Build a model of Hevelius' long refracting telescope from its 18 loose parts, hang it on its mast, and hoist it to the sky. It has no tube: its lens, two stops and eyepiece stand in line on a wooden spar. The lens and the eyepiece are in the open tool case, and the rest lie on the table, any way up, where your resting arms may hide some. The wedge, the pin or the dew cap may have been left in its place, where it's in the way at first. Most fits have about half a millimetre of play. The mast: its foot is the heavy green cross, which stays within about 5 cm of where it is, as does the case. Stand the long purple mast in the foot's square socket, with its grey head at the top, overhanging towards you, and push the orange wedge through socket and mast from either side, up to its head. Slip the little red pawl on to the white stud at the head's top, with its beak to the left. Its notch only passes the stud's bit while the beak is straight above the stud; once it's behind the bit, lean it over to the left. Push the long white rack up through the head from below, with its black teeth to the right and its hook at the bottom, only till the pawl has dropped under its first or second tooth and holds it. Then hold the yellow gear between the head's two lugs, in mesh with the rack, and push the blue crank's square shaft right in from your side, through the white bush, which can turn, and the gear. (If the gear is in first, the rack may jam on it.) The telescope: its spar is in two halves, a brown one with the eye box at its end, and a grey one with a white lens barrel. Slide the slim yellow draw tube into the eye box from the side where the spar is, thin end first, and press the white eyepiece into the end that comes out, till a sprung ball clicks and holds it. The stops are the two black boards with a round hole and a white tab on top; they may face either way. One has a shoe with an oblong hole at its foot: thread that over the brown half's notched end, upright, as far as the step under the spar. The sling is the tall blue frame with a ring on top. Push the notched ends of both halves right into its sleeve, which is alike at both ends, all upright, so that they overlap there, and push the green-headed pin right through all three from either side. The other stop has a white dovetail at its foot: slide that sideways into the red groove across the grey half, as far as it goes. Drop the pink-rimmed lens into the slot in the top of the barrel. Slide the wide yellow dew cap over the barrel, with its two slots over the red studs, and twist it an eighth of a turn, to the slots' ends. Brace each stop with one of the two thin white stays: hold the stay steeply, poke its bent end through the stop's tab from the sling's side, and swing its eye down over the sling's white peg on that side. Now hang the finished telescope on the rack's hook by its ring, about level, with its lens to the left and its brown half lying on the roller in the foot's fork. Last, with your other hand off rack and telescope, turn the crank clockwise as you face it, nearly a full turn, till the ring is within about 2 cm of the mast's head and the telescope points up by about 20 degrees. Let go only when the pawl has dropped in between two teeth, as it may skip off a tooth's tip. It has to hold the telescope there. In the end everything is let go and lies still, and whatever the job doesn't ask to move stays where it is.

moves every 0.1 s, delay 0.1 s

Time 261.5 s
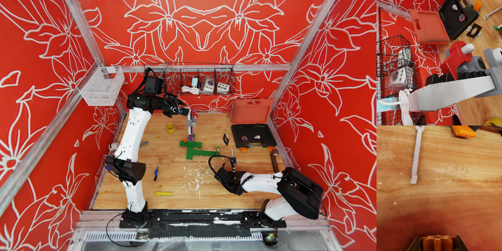C550 R571718344537566565592464484032 L495628388571556543473578443027

R501499501
R502499501
R502499501
R502499501
R502499501
R502499501
R502499501
R502499501
R501499501
R501499501 L494505497494494499500
R502499501 L489510495489488498500
R502499501 L484517487481480497500
L480515480479473496500
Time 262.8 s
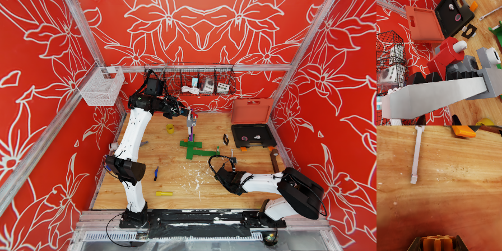C550 R571718344537566565592464484032 L494635387568562540477569432027

L476513474479467494500
L473515473479463494500
L471521474479460493500
L471526475480459493500
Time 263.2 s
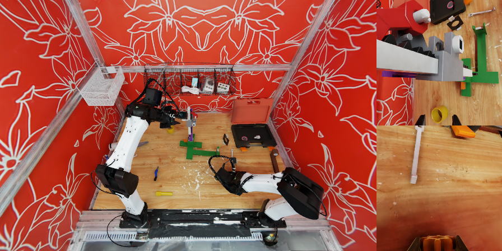C550 R571718344538566565592464484032 L486644377556571543505549413027

L471533474481457493500
L470535474482456493500
L468537473485455492500
L467538473487455492500
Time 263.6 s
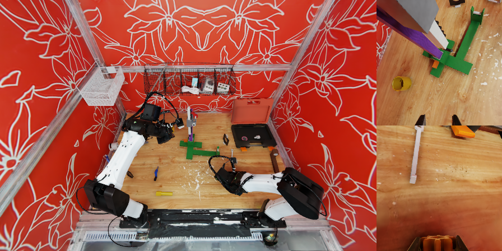C550 R572718344538566565592463484032 L477660365541580544542526413027

L466540472489455492500
L468540473491456493500
L468541474493456493500
L468543474495457493500
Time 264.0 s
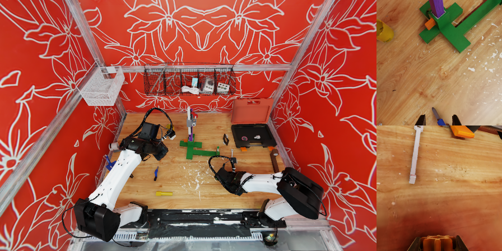C550 R572718344538566565591463484032 L467677352526586544576511435027

L468543475497457494500
L468543476498458494500
L472539481501462495500
L473537485502465496500
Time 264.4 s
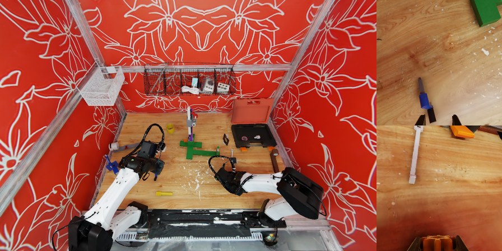C550 R572718344538565565591463484032 L458694340512589543595502468027

L478531494504472497500
L482526501504477498500
L488512507505484499500
L493501509506490499500
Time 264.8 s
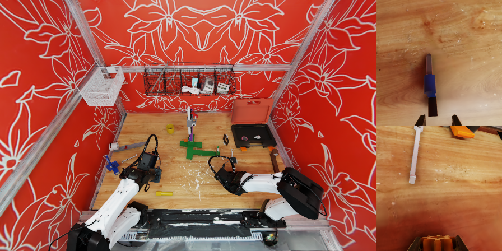C550 R572718344538565565591463484032 L453705336504590543599500490027

L495495510506494500500
L495496507505496501500
L494497505504496502500
L494498504503497502500
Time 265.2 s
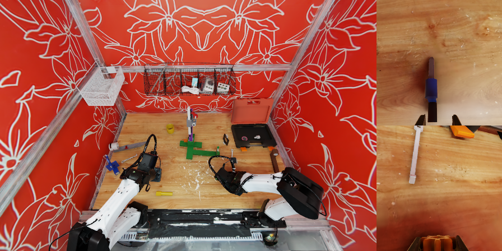C550 R572718344538565565591463484032 L453704337504589546600499493027

L495498503503497502500
L497499502
L498499501
hold
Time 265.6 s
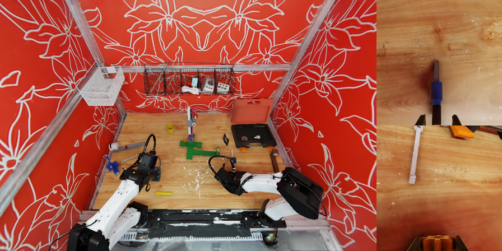C550 R572718344538565565591463484032 L452704338501588548600501496027

hold
hold
hold
R499500500500500501514
R499500500500500501509
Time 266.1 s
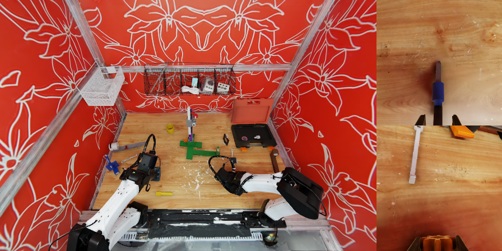C550 R572718344538565565591463484033 L452704338501588548600501496027

R499500500500500501508
R497501500
R496501500
R497501501
R497501501
R497501500
R497501500
R498501500
R498501500
R498501500
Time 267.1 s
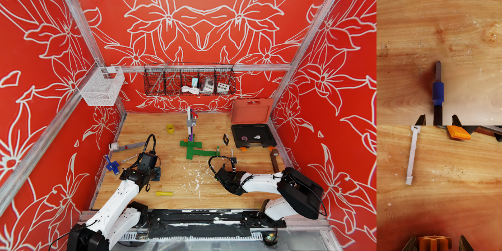C550 R572717344539565565591462483041 L452704338501588548600501496027

R498501500
R498501500
R498501500
R498501500
R498501500
R498501500
hold
R496497497
R493494493499499500500
R495495494492503501500
R497495497486508502500
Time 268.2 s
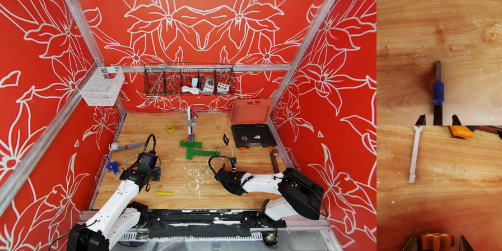C550 R570717343537568563592464485041 L452704338501588548600501496027

R502494500482511501500
R506494501481512500500
R508492500480511498500
R508491499480510498500
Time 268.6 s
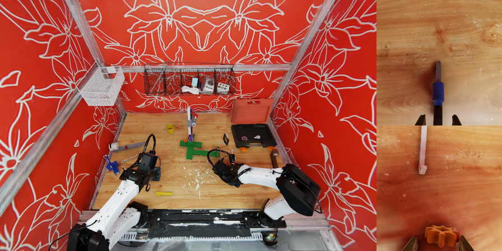C550 R568718343536583542593468484041 L452704338501588548600501496027

R508489501481509497500
R510488501482508496500
R511488502484507495500
R512488502485506494500
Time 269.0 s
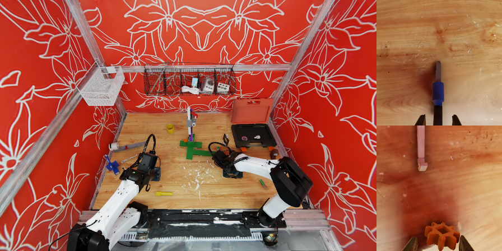C550 R567717343534592518593469482041 L452704338501588548600501496027

R512489502491503493500
R513490502496501492500
R513490502500499491500
R513490506503499491500
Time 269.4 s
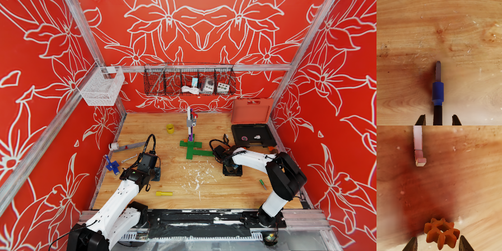C550 R567717341533594506593469483041 L452704338501588548600501496027

R513490508504499491500
R513490510505499491500
R512490510505499491500
R511492510505499492500
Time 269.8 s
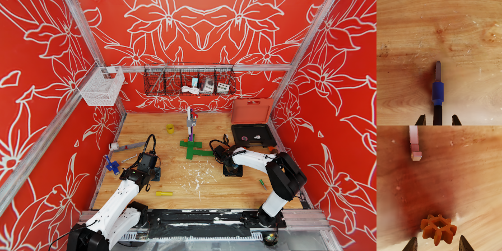C550 R567716341534594506593467483041 L452704338501588548600501496027

R510494508504499493500
R509497506503499494500
R506498504503499496500
R503499503
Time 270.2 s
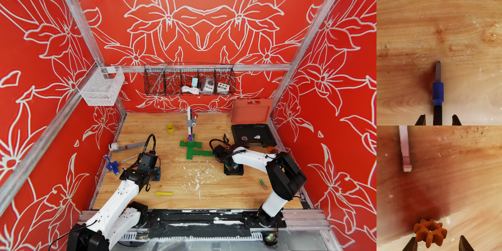C550 R570715343540591509591462483041 L452704338501588548600501496027

hold
hold
hold
hold
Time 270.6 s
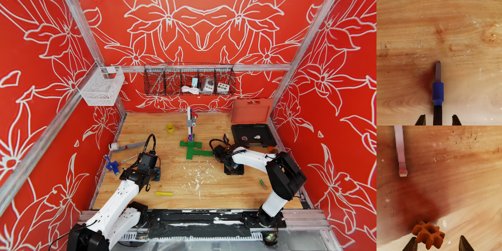C550 R570715344541591510591461483041 L452704338501588548600501496027

hold
hold
hold
hold
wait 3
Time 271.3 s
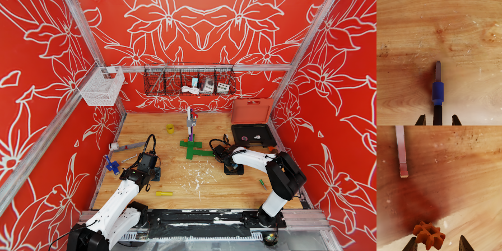C550 R570715344541591511591461483041 L452704338501588548600501496027

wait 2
R497494500500506501500
R496489501500511501500
R493487502499518501500
R492488502499523501500
R495495499497526499500
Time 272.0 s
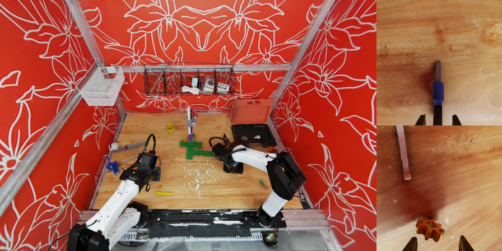C550 R567711346539592509589465472041 L452704338501588548600501496027

R497499496496528499500
R498503495496525499500
R498505495497521499500
R499507495497518499500
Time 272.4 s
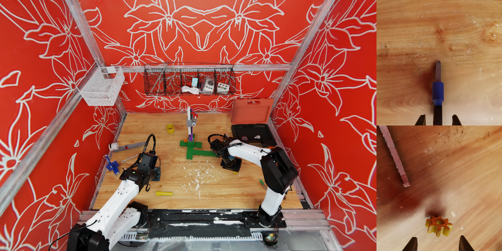C550 R566712346539592499581465454041 L452704338501588548600501496027

R500505496497513498500
R500503497497509499500
R501501497498506499500
R501500497498504499500
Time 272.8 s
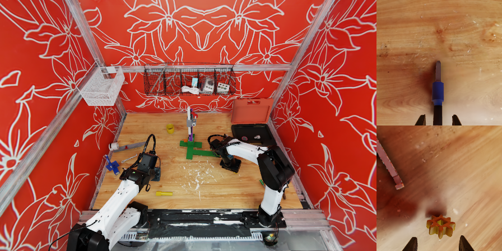C550 R565713346539592495577464448041 L452704338501588548600501496027

R501500498497504498500
R501500498497503498500
R501501498498503499500
R502501498
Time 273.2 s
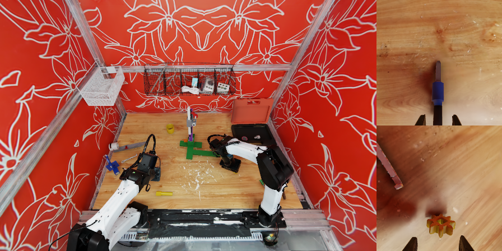C550 R565713346540592493576463446041 L452704338501588548600501496027

R502500498
hold
hold
hold
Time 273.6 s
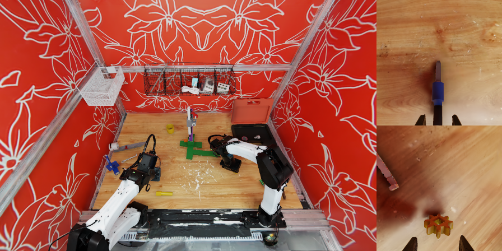C550 R566713345540591492575463445041 L452704338501588548600501496027

hold
R501505501500503500500
R502509501500506500500
R502512502500508500500
R501510503500507500500
R500510503501504500500
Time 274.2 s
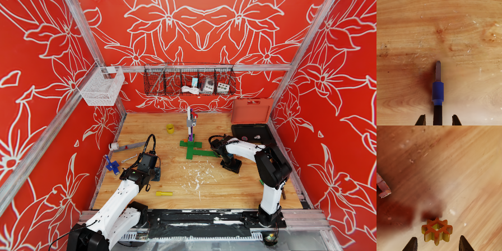C550 R567715345540591488571460442041 L452704338501588548600501496027

R500509503
R500510503
R502511502
R502510501
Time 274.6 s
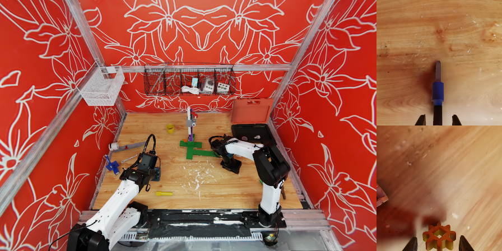C550 R567717345540591487570461440041 L452704338501588548600501496027

R501508501
R500506502
R500505502
R500504501
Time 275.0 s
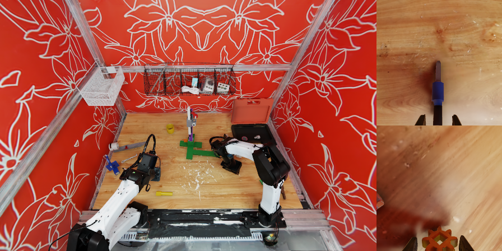C550 R568718345540591487570461440041 L452704338501588548600501496027

R500504501
R500504501
R500504501
R500504501
R500504501
R500504501
R500504501
R500504501
R500504501
R500504501501500501460
R500504501501500501460
R500502501500500500469
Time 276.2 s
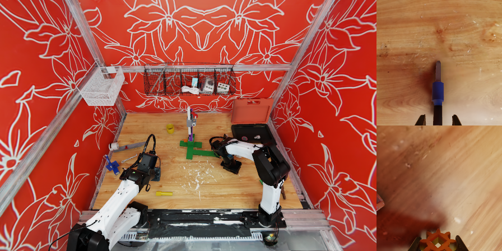C550 R568718345540591488570461440032 L452704338501588548600501496027

R500502501500500500469
R500502501501500500469
R501502501
R501502501
R500502501
R500502501
R500502501
R500502501
R500502501
R500502501
R500502501
R501502501
R501502501
R500502501
R500502501
R500502501 L499506505
R501502501 L499512509499500499500
R500502501 L500512509
R500502501 L500514510
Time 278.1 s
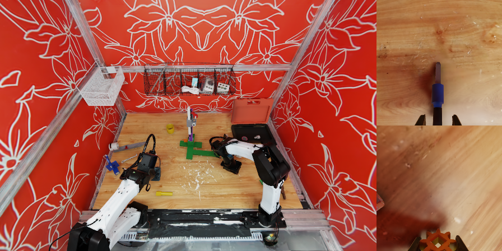C550 R568718345540591488570461440032 L452706339501588547600500497027

R500502501 L502512511
R500502501 L502510512
R500502501 L501509512502500500500
R500502501 L501508511
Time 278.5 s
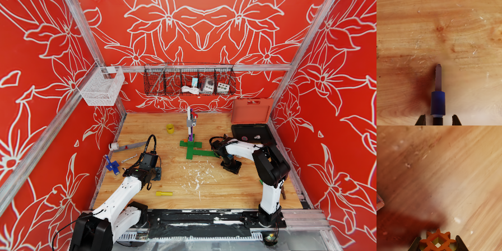C550 R568718345540591488570461440032 L452710341501589545600500497027

R501502501 L500508510
R501502501 L500508509
R500502501 L499508508
R500502501 L499506507
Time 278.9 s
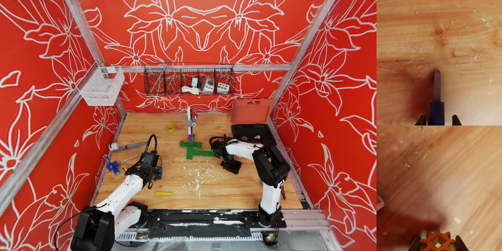C550 R568718345540591488570461440032 L452712343501589546600500497027

R500502501 L499504506
R501502501 L499502504
R500502501 L499502503
R500502501 L499502502
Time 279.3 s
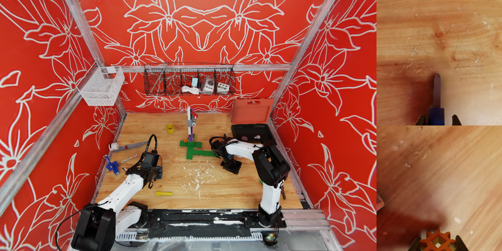C550 R568718345540591488570461440032 L452713344501589547600500497027

R500502501 L499502502
R500502501 L499502502
R500502501 L500502501
R500502501 L500501500
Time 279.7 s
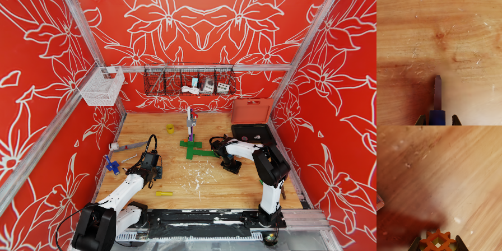C550 R568718345540591488570461440032 L452713344501588547600500497027

R501502501
R500502501
R500502501
R500502501
R500502501
R501502501 L500500500500500500473
R500502501 L500500500500500500473
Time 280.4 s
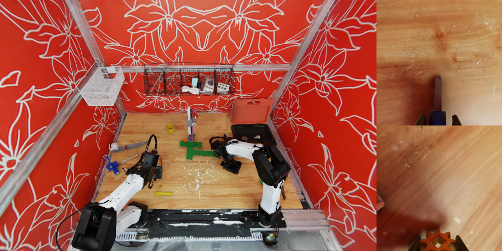C550 R568718345540591488570461440032 L452713344501588547600500497015

R500502501 L500500500500500500486
R500502501 L500500500500500500486
R500502501 L500500500500500500486
R500502501
R500502501
R500502501
R500502501
R500502501
R500502501
R500502501
R500502501
R501502501
R501502501
R500502501
R500502501
R500502501
R498490503501501502490
R495477505502501504490
R481465515507505514490
R467453524513508523490
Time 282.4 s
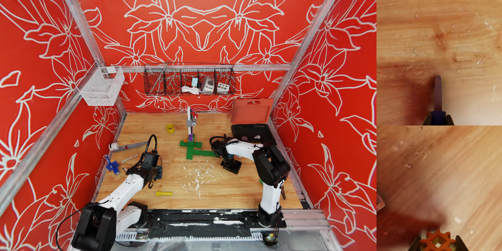C550 R567717346537592488570464438032 L452713344501588547600500497016

R455450533517510532490
R448452537519510537490
R444456542519509540490
R442456545520507542490
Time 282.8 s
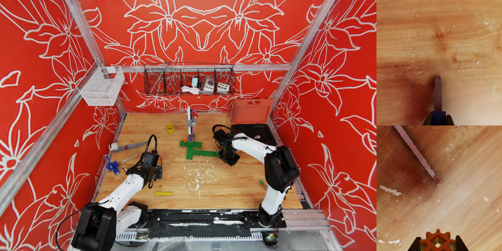C550 R554706356506600501569497428032 L452713344501588547600500497016

R441448548522504543490
R441439550524502543490
R442428551526499544490
R444421550528497544490
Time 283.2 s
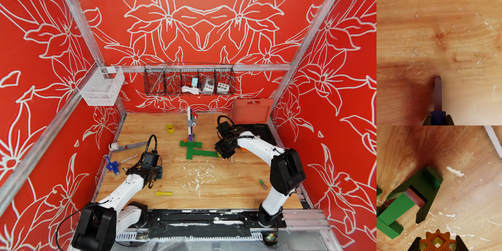C550 R541698367471594516560531426032 L452713344501588547600500497016

R448413546530494544490
R452406542532491544490
R458402532533488543490
R463401524534485541490
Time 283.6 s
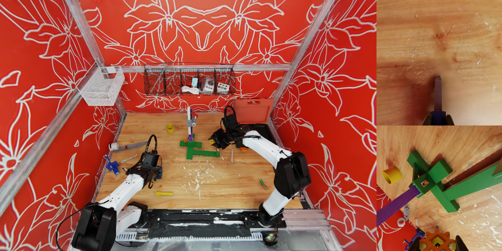C550 R529681380438571534542566438032 L452713344501588547600500497016

R470402512536482539490
R474399504539479537490
R481406493539479533490
R486411487539479529490
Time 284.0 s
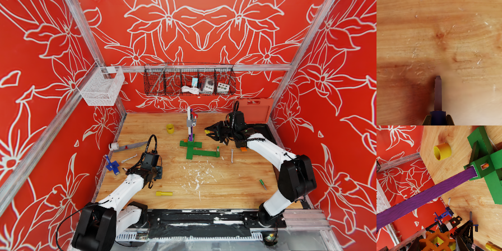C550 R523665384415538537523589461032 L452713344501588547600500497016

R484424480536480524490
R481433478534481519490
R484444481527486514490
R489452485521490510490
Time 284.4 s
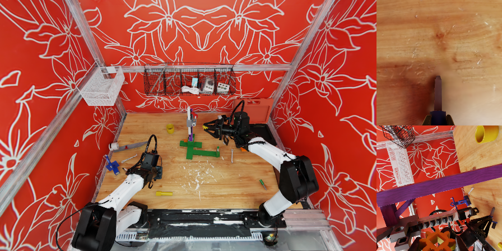C550 R520654381406515531510598483032 L452713344501588547600500497016

R493462487516493507490
R494469488513495505490
R494472489511495504490
R495473489510496504490
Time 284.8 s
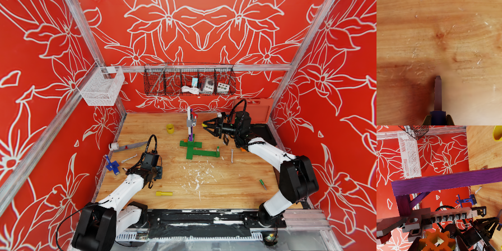C550 R519651380405511529508599489032 L452713344501588547600500497016

R496474491510496504490
R498477493508498503490
R499484496506499502490
R500491499
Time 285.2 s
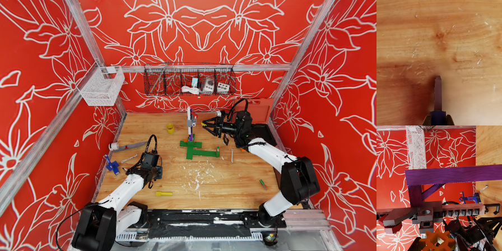C550 R518646378404505527505600496032 L452713344501588547600500497016

R500496501
R500499502
R500499502
R500500502
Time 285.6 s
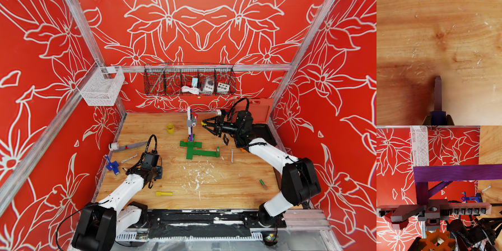C550 R518644378404505526504600498032 L452713344501588547600500497015

R500501502
R500502502
R500503502
R500504501
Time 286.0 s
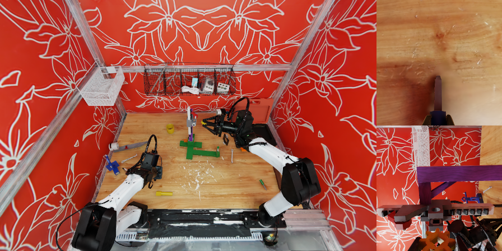C550 R518644378404504526504600499032 L452713344501588547600500497015

R500504501
R500504501
R500504501 L503486503501501500490
R500504501 L506473505
R500503501 L516455514505502503490
R500503501 L525440524509502504490
R500502501 L532437526511501505490
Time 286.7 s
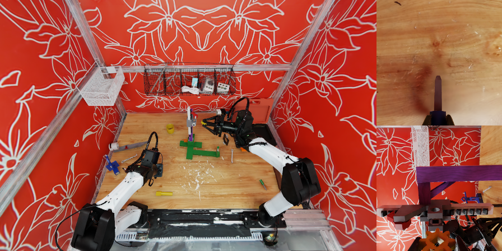C550 R518644378404505526504600498032 L457703348503586551600502492015

R500502501 L532441524511498506490
R500502501 L533445519511497506490
L534444516512496505490
L535442513513495503490
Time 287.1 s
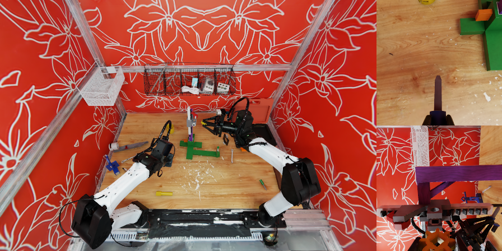C550 R518644378404505526504600498032 L471685356502579561599507487016

L535441510514495501490
L536441505515495500490
L537442501515495499490
L538442496515495498490
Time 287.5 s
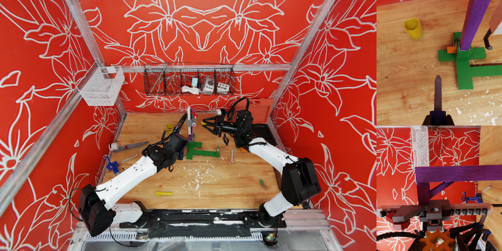C550 R518644378404505526504600498032 L487667358505569572599508486016

L537442493515495496490
L531447491514494495490
L527451491513494495490
L520459496511494496490
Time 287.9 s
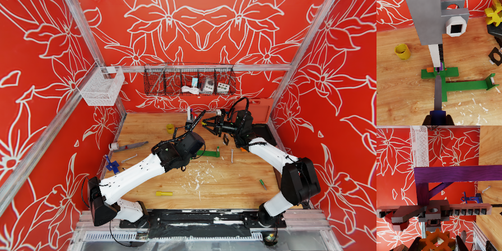C550 R518644378404505526504600498032 L502651355510558581599504485016

L516466502509495496490
L507477504506495498490
L501486503504495499490
L499491501503496500490
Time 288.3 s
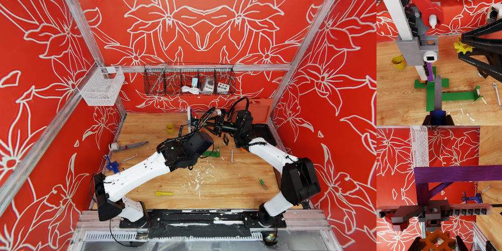C550 R518644378404505526504600498032 L506644356510553584599502487016

L498492500502497500490
L499493500502497500490
L499493500502497500490
L500493500502498499490
